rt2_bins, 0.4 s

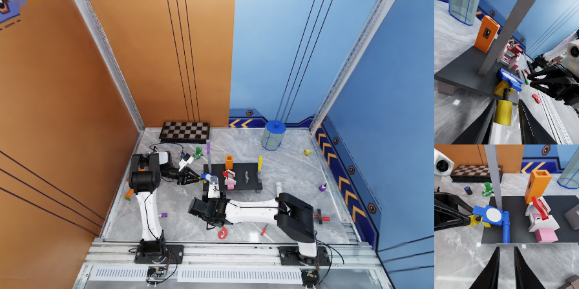R 245 75 104, 85 2 -53, 3 -100 0, 22. L 321 164 88, -12 -97 -21, -80 -3 59, 37. Camera -131 52 897, 64 1 -77, 1 -100 -1

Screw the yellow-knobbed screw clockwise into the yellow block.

0 128 128 128 128 128 128 198 127 135 128 127 128 127 175
